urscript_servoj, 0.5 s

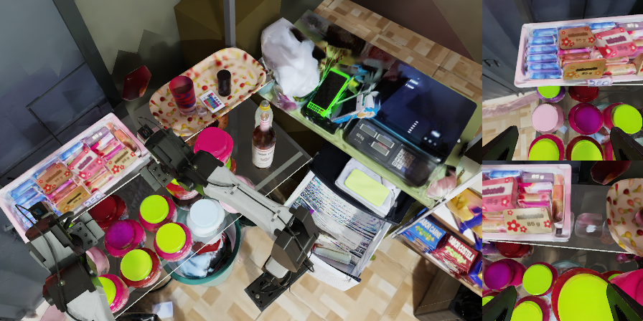R joints 15 87 86 -46 5 5, 407 -100 362, 69 8 -72, 12 -99 0, 91. L joints -3 78 83 -48 -2 -2, 378 178 386, 73 0 -69, 0 -100 0, 92. Camera -69 16 1231, 35 -29 -89, -64 -77 0
servoj([0.2576, 1.5127, 1.5065, -0.7990, 0.0960, 0.0926]) # right
rq_move(3) # right
servoj([-0.0486, 1.3556, 1.4438, -0.8462, -0.0291, -0.0308]) # left
rq_move(0) # left

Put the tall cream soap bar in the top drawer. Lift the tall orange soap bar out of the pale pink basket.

servoj([0.3207, 1.6235, 1.5425, -0.6003, 0.1381, 0.1207]) # right
rq_move(0) # right
servoj([-0.1219, 1.4505, 1.3537, -0.6049, -0.1275, -0.1006]) # left
